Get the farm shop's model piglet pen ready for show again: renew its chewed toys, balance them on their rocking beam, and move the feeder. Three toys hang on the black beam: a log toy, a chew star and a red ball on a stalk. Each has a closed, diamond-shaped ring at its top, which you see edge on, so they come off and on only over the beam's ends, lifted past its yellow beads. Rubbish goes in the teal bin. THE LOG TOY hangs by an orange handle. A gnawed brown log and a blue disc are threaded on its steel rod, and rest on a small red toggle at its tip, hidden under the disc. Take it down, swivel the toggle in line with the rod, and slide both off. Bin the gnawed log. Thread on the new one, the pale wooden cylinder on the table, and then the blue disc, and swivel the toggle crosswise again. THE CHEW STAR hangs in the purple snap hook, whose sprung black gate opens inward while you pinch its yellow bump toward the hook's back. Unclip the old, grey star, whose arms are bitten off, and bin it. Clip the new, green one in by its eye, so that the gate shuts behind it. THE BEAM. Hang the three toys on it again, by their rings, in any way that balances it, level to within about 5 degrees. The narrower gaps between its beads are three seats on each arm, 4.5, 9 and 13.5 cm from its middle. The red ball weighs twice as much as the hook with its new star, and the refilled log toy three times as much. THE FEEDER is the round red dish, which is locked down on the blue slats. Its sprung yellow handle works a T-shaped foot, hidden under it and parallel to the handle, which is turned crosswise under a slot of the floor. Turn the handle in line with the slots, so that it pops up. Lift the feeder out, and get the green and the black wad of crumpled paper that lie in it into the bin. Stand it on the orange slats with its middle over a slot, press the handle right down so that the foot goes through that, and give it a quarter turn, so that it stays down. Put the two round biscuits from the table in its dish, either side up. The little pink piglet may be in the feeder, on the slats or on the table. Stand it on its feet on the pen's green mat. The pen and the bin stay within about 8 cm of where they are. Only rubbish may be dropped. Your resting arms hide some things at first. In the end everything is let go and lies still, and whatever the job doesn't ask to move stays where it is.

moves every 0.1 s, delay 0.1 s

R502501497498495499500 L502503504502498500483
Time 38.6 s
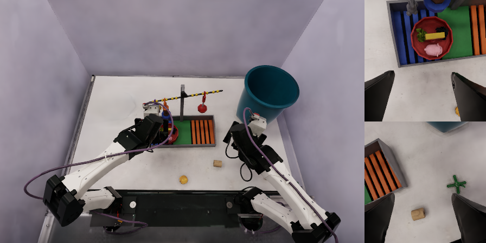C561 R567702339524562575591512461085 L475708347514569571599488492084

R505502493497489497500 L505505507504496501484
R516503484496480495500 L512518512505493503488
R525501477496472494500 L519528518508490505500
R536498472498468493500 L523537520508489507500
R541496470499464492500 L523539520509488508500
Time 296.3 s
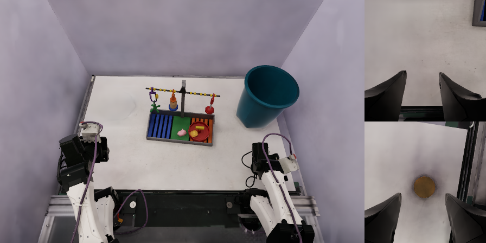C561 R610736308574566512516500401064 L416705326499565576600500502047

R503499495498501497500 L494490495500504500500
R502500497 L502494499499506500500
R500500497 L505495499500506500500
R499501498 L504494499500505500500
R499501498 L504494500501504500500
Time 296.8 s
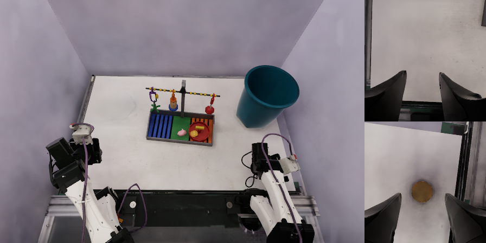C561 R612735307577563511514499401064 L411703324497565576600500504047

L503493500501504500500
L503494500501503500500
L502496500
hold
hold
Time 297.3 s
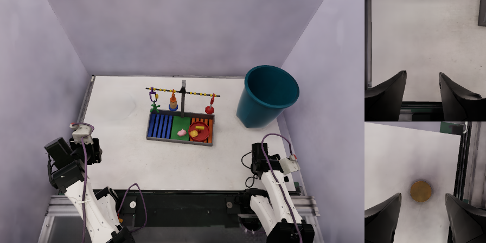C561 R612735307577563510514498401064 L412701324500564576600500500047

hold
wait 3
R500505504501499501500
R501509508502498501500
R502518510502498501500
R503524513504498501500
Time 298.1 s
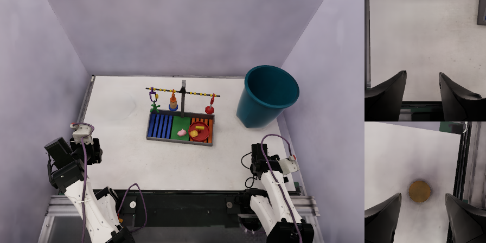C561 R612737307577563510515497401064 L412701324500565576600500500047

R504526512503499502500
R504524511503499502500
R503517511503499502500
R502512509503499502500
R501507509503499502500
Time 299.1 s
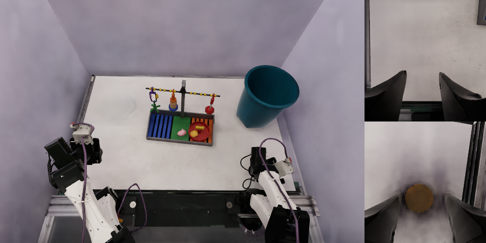C561 R613748307576564509515496401064 L412701324500565576600500500047

R500499506
R500500504
R500500503
hold
hold
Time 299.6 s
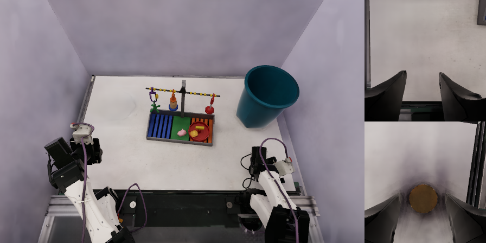C561 R613748308576564511515498401064 L412701324500565576600500500047

hold
hold
R500499500500500500460
R500499500500500500460
R500499500500500500460
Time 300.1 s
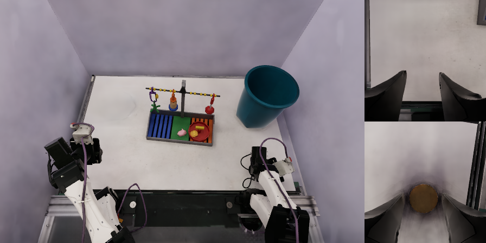C561 R613748309576565511516498401054 L412701324500565576600500500047

R500499500500500500460
R500499500500500500460
R500499500500500500460
R500492497498500500490
R499486494497500500490
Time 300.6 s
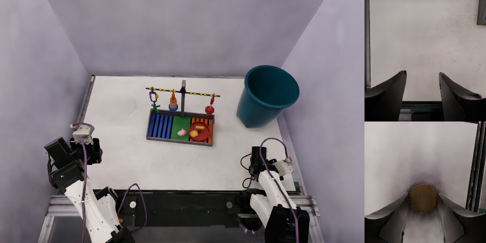C561 R613748308575565511516498401042 L412701324500565576600500500047

R500478497498500500490
R500473502501500500490
R500479502
R500488499
R500497496
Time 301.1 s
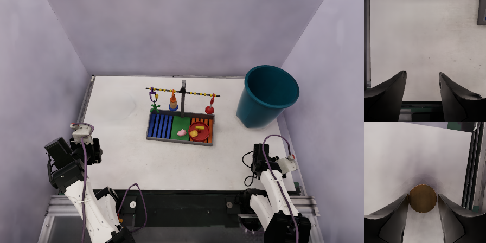C561 R613741309576565511516499401042 L412701324500565576600500500047

R500499496
R500498498
R499498499
R499498500
hold
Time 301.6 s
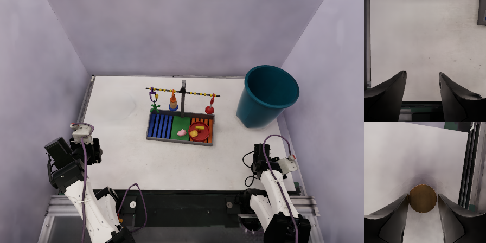C561 R613741308575565510516497401042 L412701324500565576600500500047

R500498502
R500498502
R500499502
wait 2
R494499502499496502490
R487498504496492505490
R472492513494481509490
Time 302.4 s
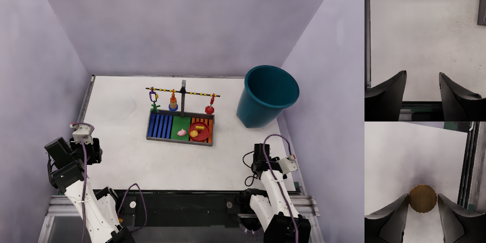C561 R613740308575566510516496401042 L412701324500565576600500500047

R459488521492471512490
R448486529491461514490
R442486531490456514490
R440488532490452512490
R439489533492450510490
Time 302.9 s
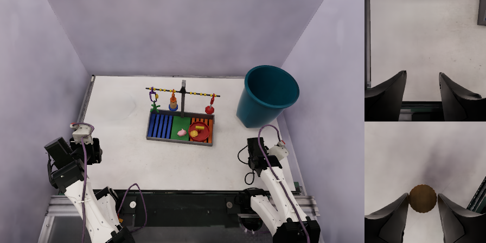C561 R597733320557575534553499415042 L412701324500565576600500500047

R439492534494448508490
R438492537498447507490
R437490540502447506490
R436489543505446506490
R436488544509446505490
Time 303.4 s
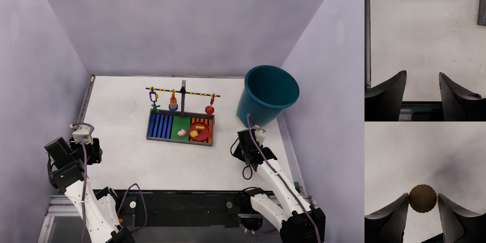C561 R577731331523583551591499459042 L412701324500565576600500500047

R435488545512445505490
R434489544514445504490
R434489544517445504490
R434489544519446504490
R434489543522446505490
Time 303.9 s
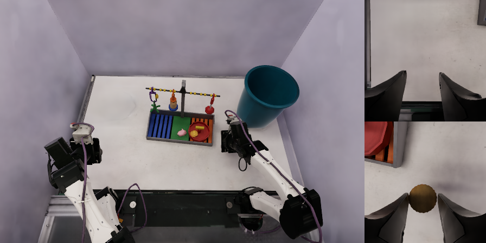C561 R557731344486580558598505518042 L412701324500565576600500500047

R438490540522450505490
R441491537522454506490
R454491529518465505490
R464492522514474505490
R476490515511484504490
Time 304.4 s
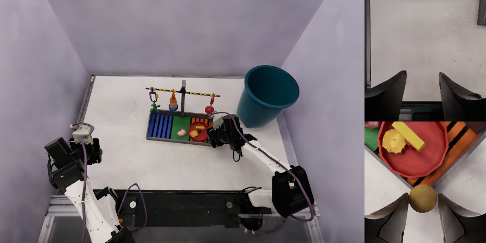C561 R541733354456573553579502562042 L412701324500565576600500500047

R482489511509489504490
R486489509508492504490
R487490508507494504490
R488491507506495504490
R489492507505495504490
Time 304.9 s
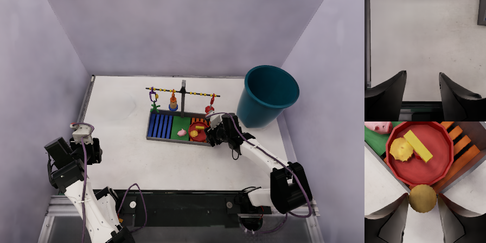C561 R538733356452570552574500568042 L412701324500565576600500500047

R490493506505496503490
R493495504503497502490
R496497502
R499499501
hold
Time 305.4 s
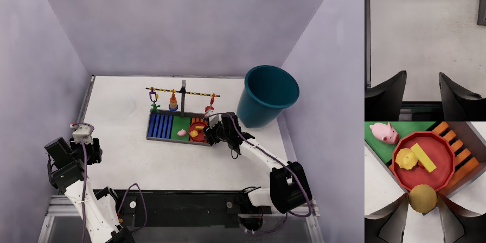C561 R535731357447566554571499571042 L412701324500565576600500500047

hold
R502501499
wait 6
R498502503
R495503507500501500490
R492506512
R489510514
R487510515
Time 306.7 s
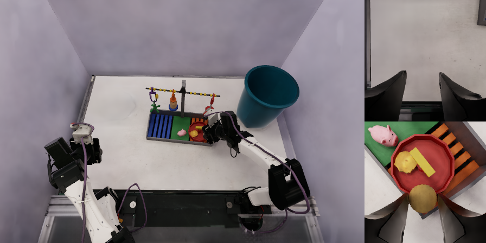C561 R534732359447567553570500571042 L412701324500565576600500500047

R486508516
R490507513503501502490
R493507510503502502490
R496509506502502502490
R498512503
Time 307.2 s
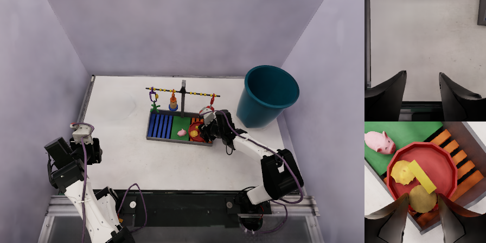C561 R531736363447567552569499572042 L412701324500565576600500500047

R498511501
R498509501
R498506501
R498505501
R499505501
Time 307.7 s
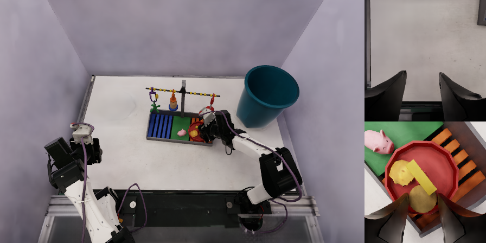C561 R531737363447567552569499572042 L412701324500565576600500500047

R499505501
R498504501
R499503501
hold
hold
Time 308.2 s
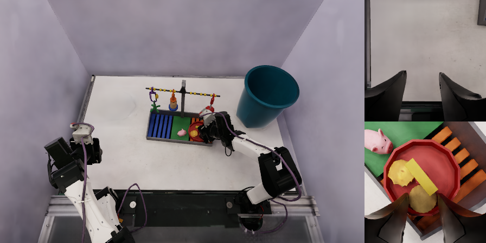C561 R530739363447566553571499571042 L412701324500565576600500500047

R499499501
R499498501
hold
R499499501
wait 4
R499499501500500500514
R499499501500500500507
R499499501500500500507
R502501498
